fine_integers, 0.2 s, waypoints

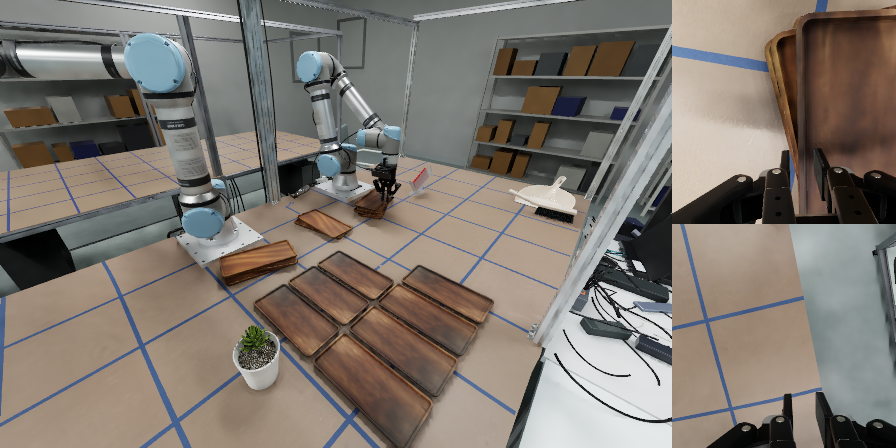R -126 -871 346, 0 0 -100, -98 19 0, 22. L 312 309 62, 0 0 -100, -98 -20 0, 22. Camera 958 -691 592, -61 62 -50, 72 70 0
-12573,-87087,34574,19946,-24263,47,2189,31209,30897,6237,24301,-19869,20,2198

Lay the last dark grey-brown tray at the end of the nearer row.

-12558,-87088,34571,19928,-24275,18,2225,31191,30881,5939,24304,-19844,2,0
